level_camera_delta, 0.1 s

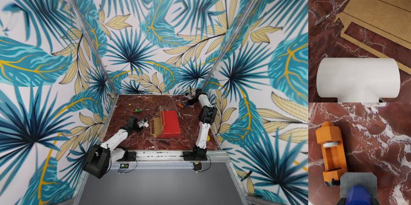R 417 813 643, -28 91 32, 80 4 60, 25. L -96 810 355, 50 74 45, 56 13 -82, 35. Camera 890, 1 78 63, 100 -2 0

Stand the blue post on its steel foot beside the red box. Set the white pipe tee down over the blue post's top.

R453456494507482501475 L514453539522495487465
